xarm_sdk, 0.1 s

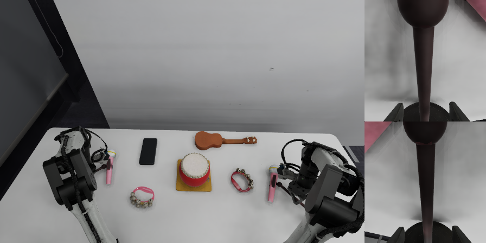R 248 -429 61, -32 -9 -94, 50 -86 -8, 51. L 319 491 51, -27 20 -94, -66 -75 2, 51. Camera -50 38 840, 67 2 -74, 3 -100 0
right.set_servo_cartesian([247.9, -428.7, 61.2, -174.8, 18.9, 31.7])
right.set_gripper_position(459)
left.set_servo_cartesian([319.4, 491.1, 51.0, 178.5, 19.6, -41.9])
left.set_gripper_position(459)

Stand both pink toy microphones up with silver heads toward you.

right.set_servo_cartesian([242.8, -432.0, 50.3, -174.8, 19.3, 33.0])
right.set_gripper_position(454)
left.set_servo_cartesian([318.0, 495.2, 51.1, 179.8, 19.1, -42.5])
left.set_gripper_position(457)
